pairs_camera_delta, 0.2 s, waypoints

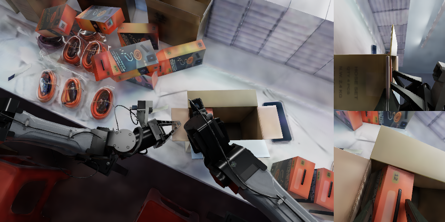R 113 43 655, 1 -36 93, 93 -35 -14, 47. L 31 42 655, 89 -37 28, 14 -36 -92, 2. Camera 805, 0 -36 -93

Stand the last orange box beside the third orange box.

R: position x=-5 y=+1 z=-5 rotation rx=-0.2 ry=-0.4 rz=-2.5 grip=-1 | L: position x=+0 y=+0 z=+0 rotation rx=+0.0 ry=+0.0 rz=+0.0 grip=-2
